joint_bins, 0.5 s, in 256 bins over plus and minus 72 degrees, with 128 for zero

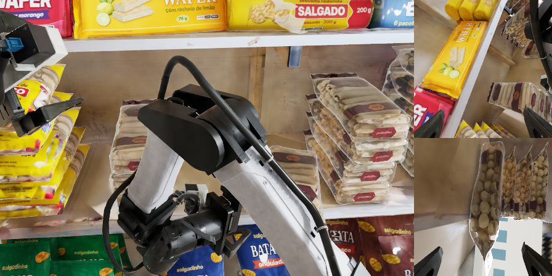R joints 49 137 70 -85 69 64, 279 -149 36, 50 -85 -17, 8 -15 98, 91. L joints 9 37 51 -27 53 66, 223 132 361, 72 -68 -13, -47 -33 -82, 91. Camera -249 -23 534, 85 -7 -52, -8 -100 0

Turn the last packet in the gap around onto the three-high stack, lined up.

119 120 113 149 136 113 254 128 128 128 128 128 128 255
